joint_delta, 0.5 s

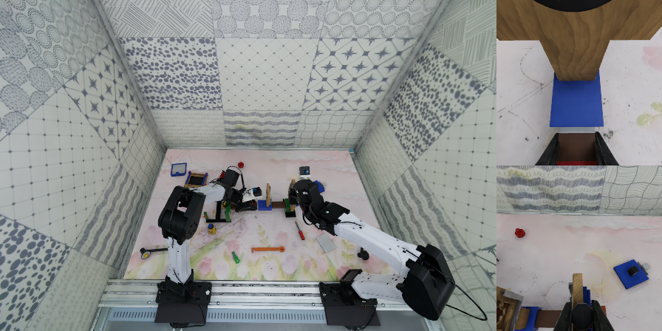R joints 37 76 52 -12 30 20, 354 -133 208, 86 5 -51, 5 -100 0, 17. L joints -22 114 68 -20 41 58, 349 42 43, 1 -74 -67, -100 -2 1, 30. Camera -95 65 906, 62 1 -78, 1 -100 0

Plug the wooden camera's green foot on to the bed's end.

R501501494503519495483 L500503504495496503470
